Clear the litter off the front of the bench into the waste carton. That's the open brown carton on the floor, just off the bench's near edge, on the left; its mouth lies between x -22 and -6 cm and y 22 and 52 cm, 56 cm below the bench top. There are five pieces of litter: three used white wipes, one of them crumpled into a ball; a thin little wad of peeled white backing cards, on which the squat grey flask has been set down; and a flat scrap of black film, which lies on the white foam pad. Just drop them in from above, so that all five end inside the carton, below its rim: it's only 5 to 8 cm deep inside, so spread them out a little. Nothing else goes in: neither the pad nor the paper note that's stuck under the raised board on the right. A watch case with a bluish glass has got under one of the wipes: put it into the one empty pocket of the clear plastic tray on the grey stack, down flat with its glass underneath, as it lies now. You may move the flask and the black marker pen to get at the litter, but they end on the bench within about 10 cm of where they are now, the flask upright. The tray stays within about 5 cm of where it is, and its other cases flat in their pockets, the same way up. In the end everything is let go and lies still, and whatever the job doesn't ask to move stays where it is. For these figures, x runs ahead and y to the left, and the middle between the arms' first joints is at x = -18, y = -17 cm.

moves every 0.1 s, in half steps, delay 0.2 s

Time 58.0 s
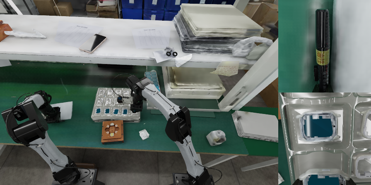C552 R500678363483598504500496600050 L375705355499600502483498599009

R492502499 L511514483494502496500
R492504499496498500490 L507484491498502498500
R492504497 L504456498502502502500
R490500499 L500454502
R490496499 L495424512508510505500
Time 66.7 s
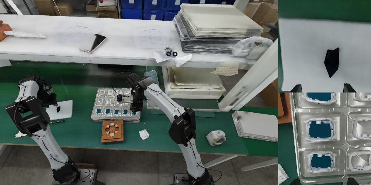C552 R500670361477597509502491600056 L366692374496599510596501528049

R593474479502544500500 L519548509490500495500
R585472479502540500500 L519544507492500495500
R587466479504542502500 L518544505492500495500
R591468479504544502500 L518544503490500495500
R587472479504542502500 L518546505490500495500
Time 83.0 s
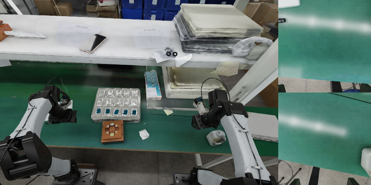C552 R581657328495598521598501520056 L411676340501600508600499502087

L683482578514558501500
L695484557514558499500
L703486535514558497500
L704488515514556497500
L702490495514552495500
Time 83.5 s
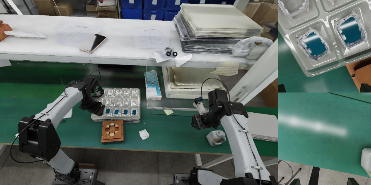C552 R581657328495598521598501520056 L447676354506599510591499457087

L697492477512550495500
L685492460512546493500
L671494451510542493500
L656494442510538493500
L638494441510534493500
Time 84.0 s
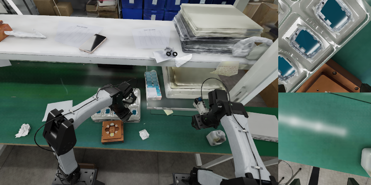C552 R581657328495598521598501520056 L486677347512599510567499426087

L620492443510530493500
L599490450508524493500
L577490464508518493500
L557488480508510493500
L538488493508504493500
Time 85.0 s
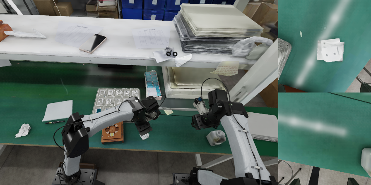C552 R581657328495598521598501520056 L512679331517598508545499411087

L522486502506502496500
L522486502506502496500
L520486502506502496500
L520488500506502496500
L520488500506502496500
L520488500506502496500
L520488500506502496500
L520488500506502496500
L518488503506502496500
L512490503
L506496504
L504498504
L504498504
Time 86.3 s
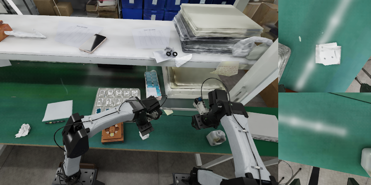C552 R581657328495598521598501520056 L514678331519598509544500410087

L504498502
L504498502
hold
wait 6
L506526498496500504500
L510550495493500511500
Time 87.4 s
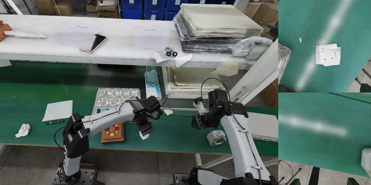C552 R581657328495598521598501520056 L515678331519598510544500410087

L509578491491500515500
L505588490489500517500
L501584490489500517500
L493558492491500513500
L494550494493500511500
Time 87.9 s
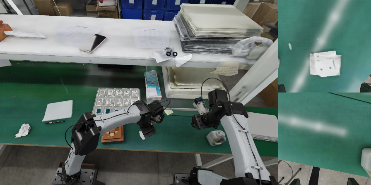C552 R581657328495598521598501520056 L517689331512599506544500410087

L494542496495500508500
L492546495495500508500
L492544495495500508500
L489538493495500508500
L487534491495500508500
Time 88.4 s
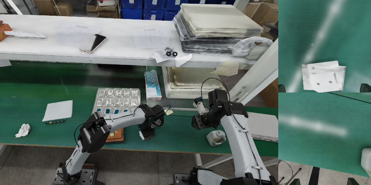C552 R581657328495598521598501520056 L517699330506600502544499410087

L487532493495500508500
L487524493496500506500
L487524493496500506500
L487524493496500506500
L485528491495500508500
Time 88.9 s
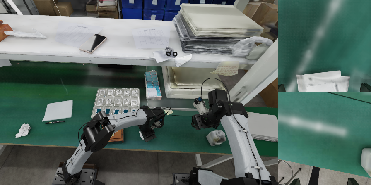C552 R581657328495598521598501520056 L517704330504600500544499410087

L483528491495500508500
L485526491495500508500
L485524491495500508500
L485524491494500506500
L485524491494500506500
L485526491495500508500
L485526491495500508500
L485526491494500506500
L485524491494500506500
L485526491495500508500
L485524491495500508500
L485524491494500506500
L485524491494500506500
L485526491494500506500
L485530491494500506500
L485536491494500506500
L483536489495500508500
L483536489495500508500
L483536489495500508500
L483536491495500508500
L483536489495500508500
L483536489495500508500
L483536491495500508500
L485536489495500508500
L483536489495500508500
L483536491495500508500
L483536491495500508500
L483536489495500508500
L483536489495500508500
L483532491495500508460
L483530489495500508460
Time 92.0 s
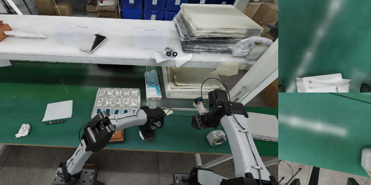C552 R581657328495598521598501520056 L517705330503600500544499410087

L481528489495500508460
L479526488493500509460
L479526488493500511460
L479526488493500509460
L479526488495500508490
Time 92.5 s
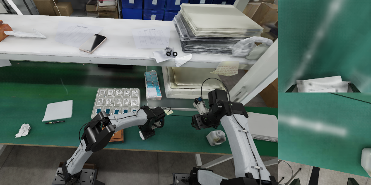C552 R581657328495598521598501520056 L517704330504600501544499410057

L479526488493500509490
L479514488495500508490
L479502490496500506490
L481458489500500500490
L483414491504500494490
L483372491507500485490
L492338497512500477490
L492328497514500475490
L485336493512500477490
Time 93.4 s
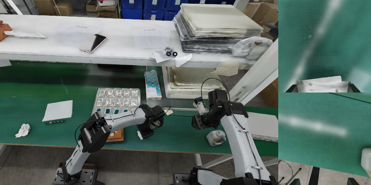C552 R581657328495598521598501520056 L514696329504600500544499410057

L485390491509500485490
L492438495505500490490
L492472497
L490482495
L490482495
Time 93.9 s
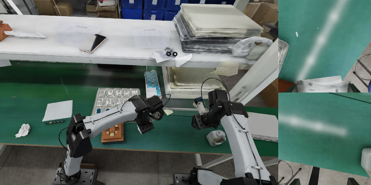C552 R581657328495598521598501520056 L514674328514599507544500410057

L490482495
L490482495
L490482495
L490482495
L490482495
L492482497
L494486496
L496492498
L496498498
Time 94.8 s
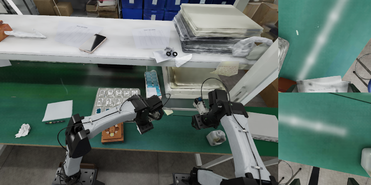C552 R581657328495598521598501520056 L514673328515599507544500410057

L496500498
hold
hold
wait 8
L498504498
L498504498
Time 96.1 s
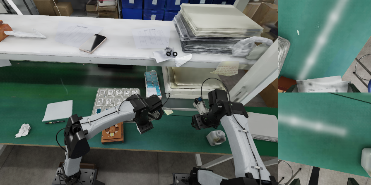C552 R581657328495598521598501520056 L513672328515599507544500410057

L494504502
L481502513500494502490
L464500529498488502490
L440496551498480502490
L415496569498470502490
L396494576498464502490
L378494578498460502490
L359494575498456502490
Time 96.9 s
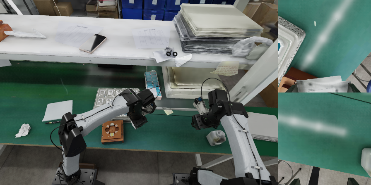C552 R581657328495598521598501520056 L503670336514599509554500416057

L343494568496452502490
L328494559496448502490
L317496544496444502490
L309498527494442502490
L308500505494440502490
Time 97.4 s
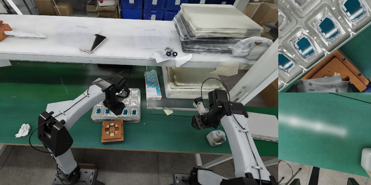C552 R581657328495598521598501520056 L472667351509599512580500440057

L308504487494438502490
L313506464494436500490
L319508446492436501490
L334510426492436499490
L351514413494436498490
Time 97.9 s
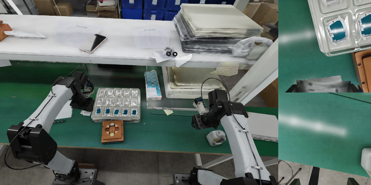C552 R581657328495598521598501520056 L430666351502599512599500484057

L368516402494438498490
L388518394494438496490
L405520389494440496490
L423522390494444496490
L442524392494446494490
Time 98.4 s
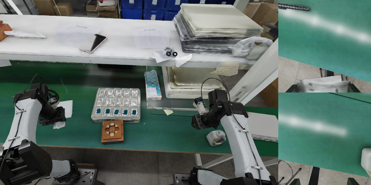C552 R581657328495598521598501520056 L400667332497599510595499532057

L456524397494450494490
L471524406494454494490
L481524415496458494490
L488524425496462494490
L493522436496468494490
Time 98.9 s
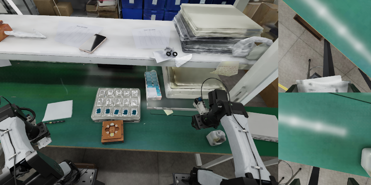C552 R581657328495598521598501520056 L388669310495600507575499567057

L498520450496474494490
L499518462498480494490
L500514476498488494490
L501512486498494494490
L502510494498498494490
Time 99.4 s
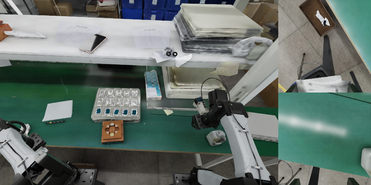C552 R581657328495598521598501520056 L387672299494600505559499581057

L502510496498500494490
L502510498498500494490
L502510498498500494490
L502510496498500494490
L502510498498500494490
L502510498498500494490
L502510498498500494490
L502510498498500494490
L502510498498500494490
L502510498498500494490
L500508498
L500506498
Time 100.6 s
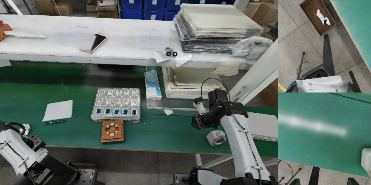C552 R581657328495598521598501520056 L387672298495600505558499581057

hold
hold
hold
hold
L500500502500498498536
L500500502500498498536
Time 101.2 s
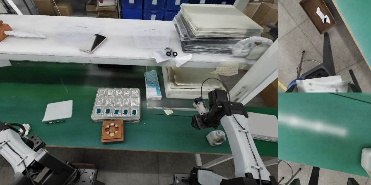C552 R581657328495598521598501520056 L387673298496600504558499581057

L500500502500498500527
hold
hold
hold
hold
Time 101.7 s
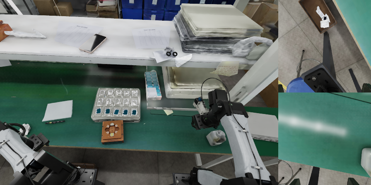C552 R581657328495598521598501520056 L387673298497600503558499581091

hold
hold
hold
L494496504502502502500
L477490514502510502500
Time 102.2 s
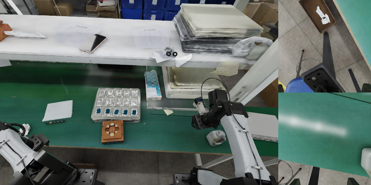C552 R581657328495598521598501520056 L387673298497600503557499582091

L452484532502520504500
L420474552503532508500
L393468570505544514500
L378470584505554516500
L369480592503562516500
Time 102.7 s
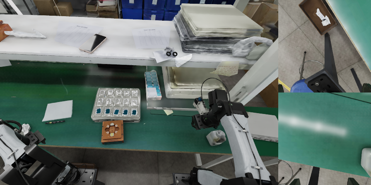C552 R581657328495598521598501520056 L380672302498600503563499578091

L363492599501566516500
L361506603501568516500
L368518604499568516500
L377526600499566516500
L393530592499560516500
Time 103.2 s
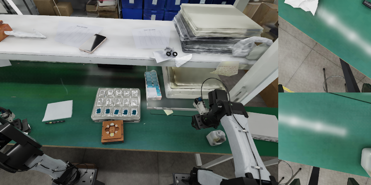C552 R581657328495598521598501520056 L352673319492599507585503552091

L408530579499554516500
L429524566499544514500
L452514548499534510500
L472502530501522508500
L482494521501514508500
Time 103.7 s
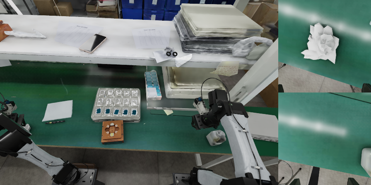C552 R581657328495598521598501520056 L334681333488599510597509524091

L485492517500510506500
L487492517502508506500
L487494517502508506500
L489496515500506506500
L489496515500506504500
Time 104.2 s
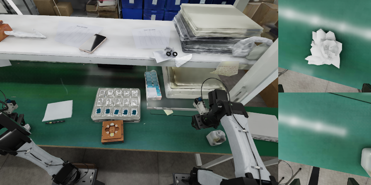C552 R581657328495598521598501520056 L332682335487599510598510519091

L491496513500506504500
L491496515500506504500
L491496513500506504500
L491496513500506504500
L491496513500506504500
L491496515500506504500
L491496513500506504500
L491496513500506504500
L491498511
L491498511
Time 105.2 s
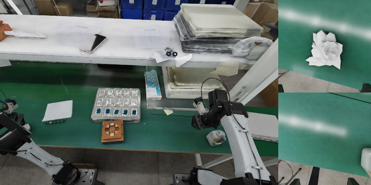C552 R581657328495598521598501520056 L332681335487599511598511518091

L493498511
L493498511
L493498509
L491498509
L491498509
L491498509
L493498509
L491498509
L493498509
L493498509
L495498508
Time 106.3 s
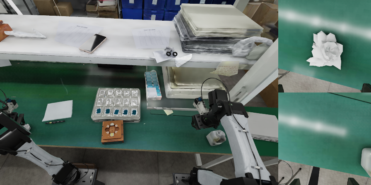C552 R581657328495598521598501520056 L331681336487599511598511517091

L495498508
L494498506
L494498506
L492498507
L492498507
L494498506
L494498506
L494498506
L494498506
L491522515498502496500
L488548525493502490500
L494574523489502485500
L501580514489500483500
L503564508491500487500
L498546504493498490500
L498524504496498494500
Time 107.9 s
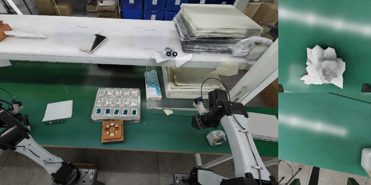C552 R581657328495598521598501520056 L330693339494600506599505514091

L500522504496498494500
L502522502496498494500
L504524500496498494500
L506524500496498494500
L504520500496498496500
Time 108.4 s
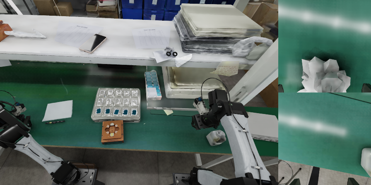C552 R581657328495598521598501520056 L330699340498600503599501514091

L504520500496498496500
L504520498496498494500
L504518498496498494500
L502512498
L502506500
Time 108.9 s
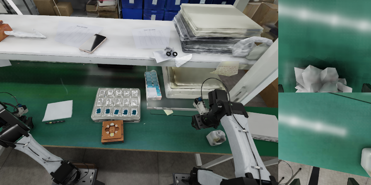C552 R581657328495598521598501520056 L330703339501600501599499514091

hold
hold
L502502500498498500460
L502502500498498500460
L502502500498498500460
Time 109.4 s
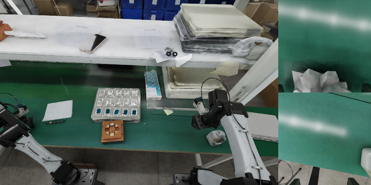C552 R581657328495598521598501520056 L330704339502600501599498514081

L502502498498498498460
L502502498498498498460
L500502498498498500460
L498476500502498504490
L498452500505498508490
